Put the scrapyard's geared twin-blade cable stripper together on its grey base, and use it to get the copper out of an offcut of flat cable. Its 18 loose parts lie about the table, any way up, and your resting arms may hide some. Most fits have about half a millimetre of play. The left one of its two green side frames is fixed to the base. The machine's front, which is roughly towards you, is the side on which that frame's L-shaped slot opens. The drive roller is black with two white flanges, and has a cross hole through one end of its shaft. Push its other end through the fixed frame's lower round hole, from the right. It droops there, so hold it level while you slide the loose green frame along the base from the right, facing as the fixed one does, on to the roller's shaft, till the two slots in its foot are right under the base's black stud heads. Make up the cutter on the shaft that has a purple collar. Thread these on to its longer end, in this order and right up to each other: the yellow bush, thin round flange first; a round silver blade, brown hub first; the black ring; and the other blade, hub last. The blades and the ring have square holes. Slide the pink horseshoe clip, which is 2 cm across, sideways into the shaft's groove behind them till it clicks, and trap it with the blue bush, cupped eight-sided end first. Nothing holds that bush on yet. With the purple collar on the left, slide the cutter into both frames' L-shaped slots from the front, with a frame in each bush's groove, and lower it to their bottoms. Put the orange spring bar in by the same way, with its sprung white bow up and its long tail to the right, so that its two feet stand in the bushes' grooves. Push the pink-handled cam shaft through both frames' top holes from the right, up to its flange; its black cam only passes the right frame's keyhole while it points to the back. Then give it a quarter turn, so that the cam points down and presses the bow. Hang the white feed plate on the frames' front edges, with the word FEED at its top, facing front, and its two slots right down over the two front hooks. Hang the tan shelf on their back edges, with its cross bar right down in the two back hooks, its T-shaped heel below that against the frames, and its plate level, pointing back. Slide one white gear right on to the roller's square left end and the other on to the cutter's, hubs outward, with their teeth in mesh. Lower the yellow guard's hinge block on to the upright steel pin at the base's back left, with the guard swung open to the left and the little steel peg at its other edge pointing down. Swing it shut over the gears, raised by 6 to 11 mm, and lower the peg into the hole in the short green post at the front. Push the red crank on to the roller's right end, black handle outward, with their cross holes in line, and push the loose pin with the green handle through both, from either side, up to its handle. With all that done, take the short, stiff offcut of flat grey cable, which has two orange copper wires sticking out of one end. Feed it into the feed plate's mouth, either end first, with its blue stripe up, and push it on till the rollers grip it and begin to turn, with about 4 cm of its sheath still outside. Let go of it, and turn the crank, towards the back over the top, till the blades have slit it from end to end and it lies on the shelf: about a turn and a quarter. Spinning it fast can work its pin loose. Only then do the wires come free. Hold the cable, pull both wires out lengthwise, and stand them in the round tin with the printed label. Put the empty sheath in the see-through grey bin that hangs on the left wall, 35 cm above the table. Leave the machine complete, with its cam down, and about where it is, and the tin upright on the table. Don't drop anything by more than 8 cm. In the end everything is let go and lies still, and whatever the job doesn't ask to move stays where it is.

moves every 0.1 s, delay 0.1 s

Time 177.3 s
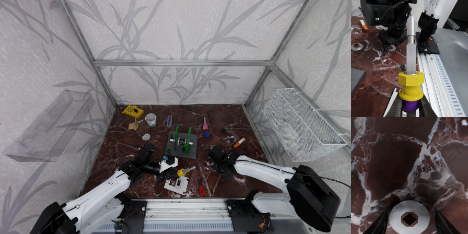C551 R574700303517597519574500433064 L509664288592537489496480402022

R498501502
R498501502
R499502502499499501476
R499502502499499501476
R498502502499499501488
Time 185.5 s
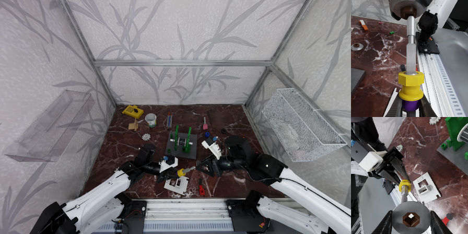C551 R532645293420559510553562558050 L509664288592537489496480402022

R493497502502498504490
R493496501502498504490
R493496501502498504490
R492496501502498504490
R493496501503497504490
R493496501503497504490
R493496501503497504490
R492496501503497504490
R492496501503497504490
R493496501503497504490
R493497501503497504490
R493496501503497504490
R493496501503497504490
R493496501503497504490
R493496501503497504490
R492496501503497504490
R493497501502497504490
R494498500502497503490
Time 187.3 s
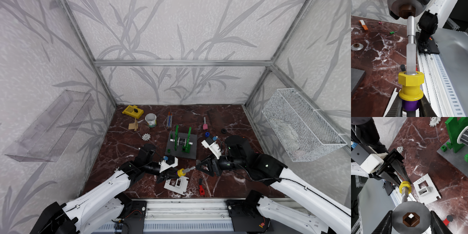C551 R531645293419557511552562559050 L509664288592537489496480402022

R495499499501498503490
R496499499501498502490
R496499498501498502490
R497498498501498502490
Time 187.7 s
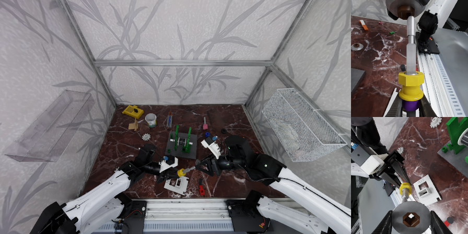C551 R531645294419557511552562559050 L509664288592537489496480402022

R497498498501498502490
R497498499
R497498499
R497498499
R497498499
R497498499
R497498499
R498499498
R499500499
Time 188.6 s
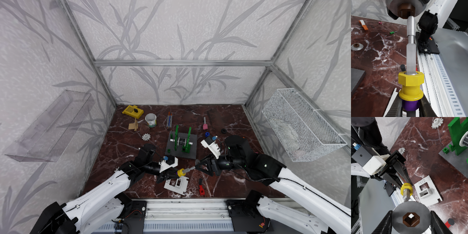C551 R530645294418556511550562560050 L509664288592537489496480402022

hold
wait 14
R504494499
R508487498500499499490
R505489498
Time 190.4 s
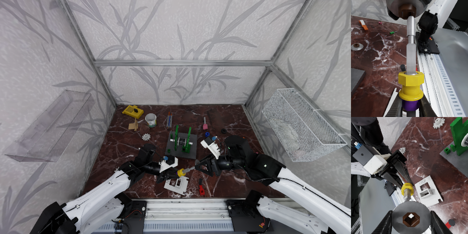C551 R530645293418556509549562561050 L509664288592537489496480402022

R501491498
R498498499
R496502499
R495503500
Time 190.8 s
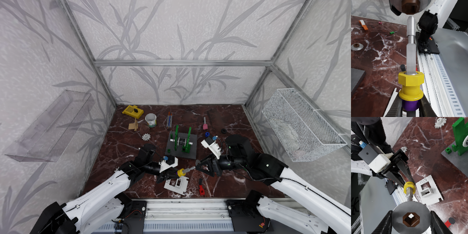C551 R530643292417556508548562562050 L509664288592537489496480402022

R494506502
R496506504
R498504504499503499490
R499501505499503500490
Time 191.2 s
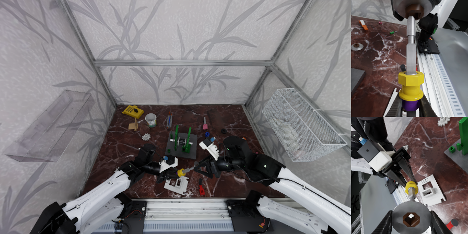C551 R529644291417555507547562562050 L509664288592537489496480402022

R500501505499503500490
R500501504499503499490
R501502504499503499490
R501502504499503499490
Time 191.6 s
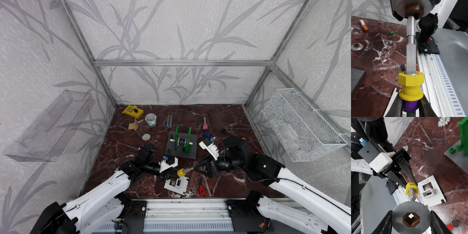C551 R528644291417555508547562562050 L509664288592537489496480402022

R501502504499503499490
R501502504
R501502504
R501502503
R500501503
R500501502
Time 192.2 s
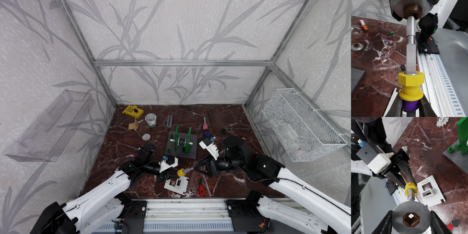C551 R529644292417555509548563561050 L509664288592537489496480402022

hold
hold
hold
R497503500
R494505500500499500490
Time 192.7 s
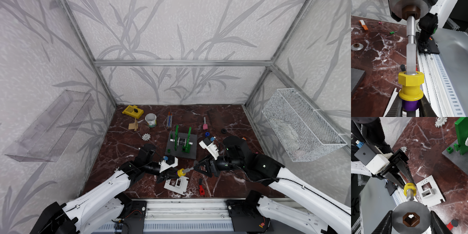C551 R529645292417556509549563561050 L509664288592537489496480402022

R491508499
R489509499
R489509499
R489509499
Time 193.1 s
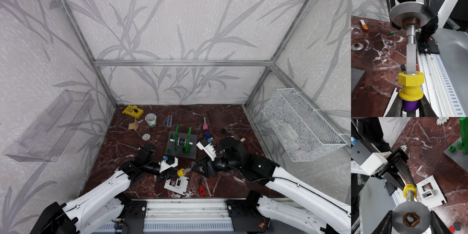C551 R525648292417556508548563561050 L509664288592537489496480402022

R489509499
R489509500
R489509500
R489509500
